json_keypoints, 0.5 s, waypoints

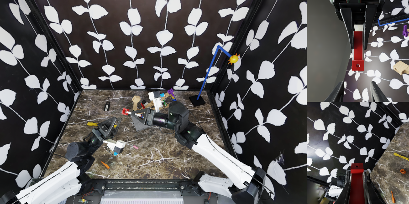R 222 23 399, 30 95 -5, 52 -20 -83, 24. L 207 109 371, 53 -68 51, 52 -21 -83, 41. Camera -118 -48 892, 64 -1 -77, 0 -100 1
{"right": {"points": [186.8, -91.7, 404.9, 211.1, 27.2, 417.5, 233.6, 18.4, 381.1]}, "left": {"points": [143.1, 191.2, 309.9, 222.4, 103.0, 345.5, 190.6, 115.9, 395.9]}}

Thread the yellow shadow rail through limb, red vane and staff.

{"right": {"points": [191.2, -131.9, 379.6, 228.2, -17.4, 380.2, 242.4, -23.6, 367.6]}, "left": {"points": [171.6, 191.9, 304.8, 260.2, 106.5, 318.2, 247.8, 124.4, 375.2]}}
